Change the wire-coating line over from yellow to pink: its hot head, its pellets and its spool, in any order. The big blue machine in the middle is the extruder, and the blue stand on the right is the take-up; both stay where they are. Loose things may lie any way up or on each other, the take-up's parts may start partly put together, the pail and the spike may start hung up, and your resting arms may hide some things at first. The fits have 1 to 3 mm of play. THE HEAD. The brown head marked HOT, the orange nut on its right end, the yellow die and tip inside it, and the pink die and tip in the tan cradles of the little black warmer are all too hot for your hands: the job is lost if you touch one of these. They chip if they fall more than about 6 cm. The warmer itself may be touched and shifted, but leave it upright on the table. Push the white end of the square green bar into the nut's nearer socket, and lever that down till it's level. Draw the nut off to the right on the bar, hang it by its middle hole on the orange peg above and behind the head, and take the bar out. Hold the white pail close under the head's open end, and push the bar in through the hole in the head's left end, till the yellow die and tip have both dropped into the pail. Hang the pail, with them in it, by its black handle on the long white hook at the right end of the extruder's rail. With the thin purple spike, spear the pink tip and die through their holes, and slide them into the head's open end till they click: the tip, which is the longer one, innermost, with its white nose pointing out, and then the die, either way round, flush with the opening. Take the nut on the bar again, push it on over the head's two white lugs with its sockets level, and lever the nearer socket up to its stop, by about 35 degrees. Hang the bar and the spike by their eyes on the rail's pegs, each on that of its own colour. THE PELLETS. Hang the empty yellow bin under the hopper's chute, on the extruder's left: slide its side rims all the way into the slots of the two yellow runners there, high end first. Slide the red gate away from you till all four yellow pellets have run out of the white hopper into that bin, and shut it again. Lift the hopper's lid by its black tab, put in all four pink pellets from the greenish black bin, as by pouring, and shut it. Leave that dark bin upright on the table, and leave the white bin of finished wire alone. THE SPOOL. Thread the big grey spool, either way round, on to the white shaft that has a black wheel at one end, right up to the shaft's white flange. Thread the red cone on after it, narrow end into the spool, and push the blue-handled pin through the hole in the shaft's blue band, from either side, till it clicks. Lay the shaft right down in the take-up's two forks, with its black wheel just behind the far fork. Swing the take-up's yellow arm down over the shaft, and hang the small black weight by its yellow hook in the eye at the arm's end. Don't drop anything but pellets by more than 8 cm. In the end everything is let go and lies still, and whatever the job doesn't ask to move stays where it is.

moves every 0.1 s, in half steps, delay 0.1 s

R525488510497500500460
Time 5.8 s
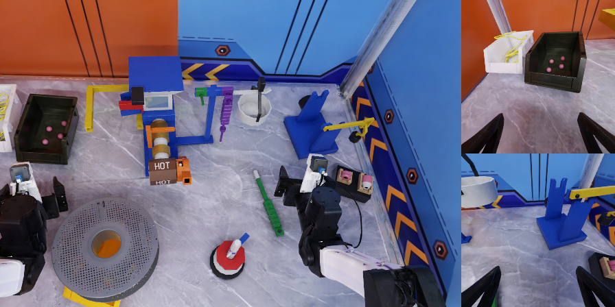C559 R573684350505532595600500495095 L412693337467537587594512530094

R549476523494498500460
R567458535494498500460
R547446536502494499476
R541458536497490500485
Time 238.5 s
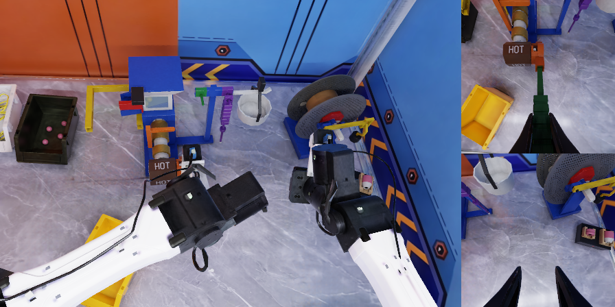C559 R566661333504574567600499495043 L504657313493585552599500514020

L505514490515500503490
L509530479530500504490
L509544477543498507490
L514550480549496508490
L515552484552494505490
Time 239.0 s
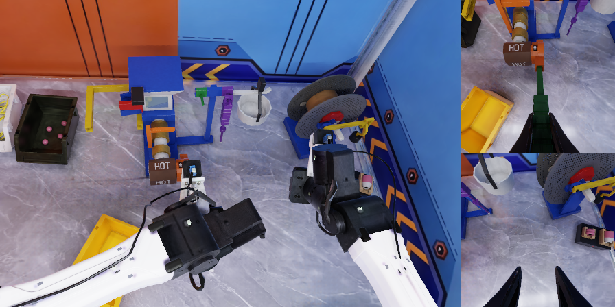C559 R566661333504574567600499495043 L504663309491575566599502512020

L512554487552494502490
L512554492551494501490
L512552495550494499490
L511536498537494497490
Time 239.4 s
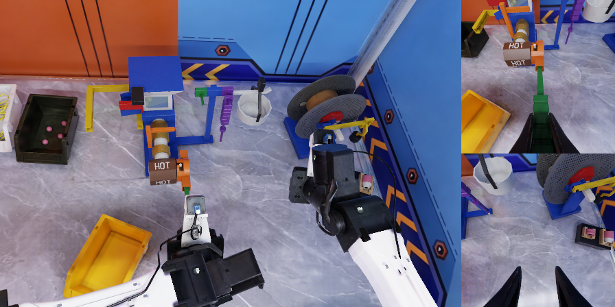C559 R566661333504574567600499495043 L504672306489555582599503512020

L511532504533494498490
L511530504531494499490
L508534503532494504490
L508530503529494506490
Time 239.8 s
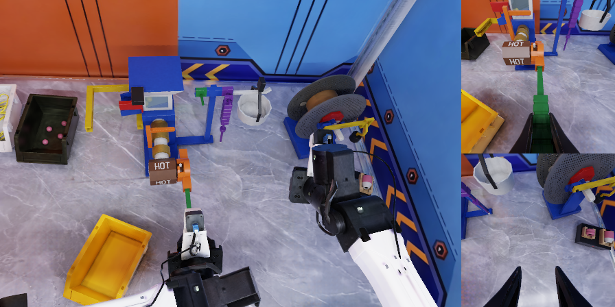C559 R566661333504574567600499495043 L505676306489545589599499513020

L507526505526496506490
L504524505525496505490
L503526503524496506490
L504526505523496509490
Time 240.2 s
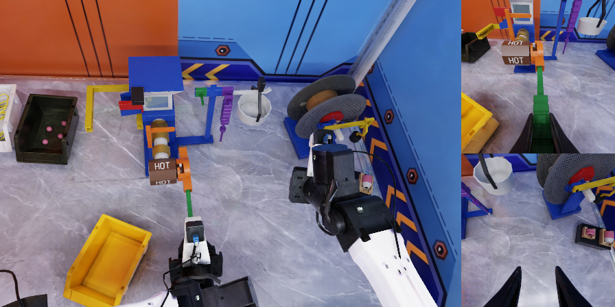C559 R566661333504574567600499495043 L505679306489537592599496513020

L504524505522496510490
L501518504516496510490
L503512503512496508490
L501508502511498506490
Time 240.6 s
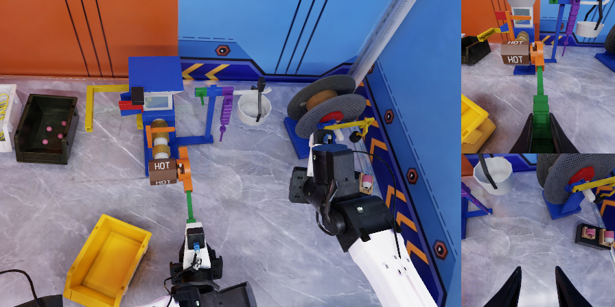C559 R566661333504574567600499495043 L506681306489532594599496513020

L501508502509498508490
L498510501509496511490
L498508501508496509490
L498504501505498506490
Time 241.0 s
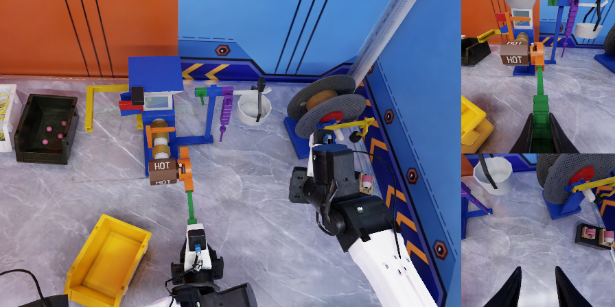C559 R566661333504574567600499495043 L506682306487529595599499514020

hold
hold
hold
hold
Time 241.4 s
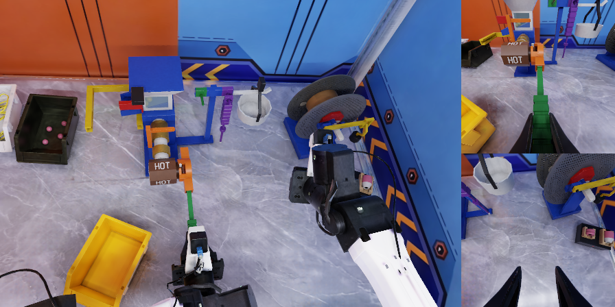C559 R566661333504574567600499495043 L506682306487528595599500514020

hold
L498492501496498498490
L498486501493498498490
L503484503490498498490
L505488503490500498490
L511490504492500497490
